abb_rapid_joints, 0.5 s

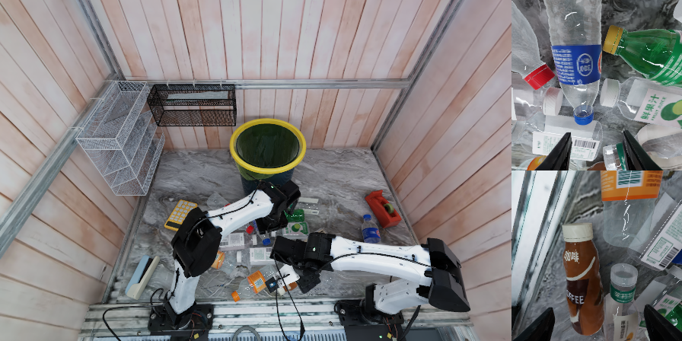R joints 70 83 60 -61 7 -49, 107 -64 105, 15 6 -99, 86 48 16, 81. L joints -50 114 94 -66 -3 -65, 258 7 95, 9 -2 -100, 26 -96 5, 45. Camera -121 69 891, 63 -2 -77, -3 -100 0
T_ROB_R: MoveAbsJ [70.5,83.3,60.4,-61.1,7.3,-49.3], vmax, fine, tool0;
T_ROB_R: g_MoveTo 81.3;
T_ROB_L: MoveAbsJ [-50.0,113.5,93.8,-66.3,-2.8,-65.0], vmax, fine, tool0;
T_ROB_L: g_MoveTo 45.1;

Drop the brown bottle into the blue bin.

T_ROB_R: MoveAbsJ [70.7,83.3,59.5,-62.7,6.3,-50.7], vmax, fine, tool0;
T_ROB_R: g_MoveTo 80.3;
T_ROB_L: MoveAbsJ [-49.9,113.8,93.2,-69.2,-2.3,-64.9], vmax, fine, tool0;
T_ROB_L: g_MoveTo 44.1;
